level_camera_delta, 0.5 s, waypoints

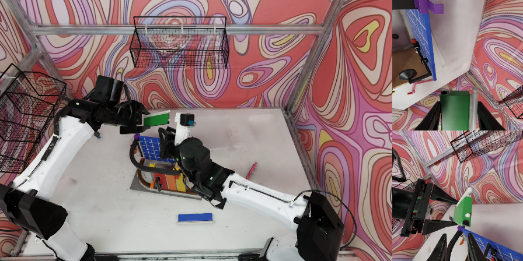R -99 539 443, -55 6 84, 76 45 47, 22. L -172 567 513, 48 73 49, -2 -55 83, 43. Camera 872, 0 77 64, 100 0 0

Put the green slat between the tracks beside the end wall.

R495489516499508515501 L505487500506503495457
